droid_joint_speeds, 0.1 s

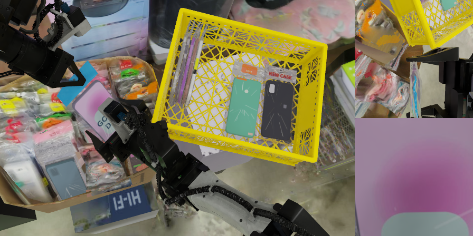R joints 46 86 37 31 -3 -1, 297 8 151, 62 71 -32, 76 -66 0, 94. L joints -24 118 130 -88 36 6, 344 51 252, -7 -62 -79, -54 -64 55, 1. Camera 51 -79 928, 30 -8 -95, -3 -100 8

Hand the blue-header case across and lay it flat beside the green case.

[-0.01, 0.00, 0.00, 0.00, -0.01, -0.01, 0.00, 0.00, 0.00, 0.00, 0.00, 0.00, 0.00, 1.00]
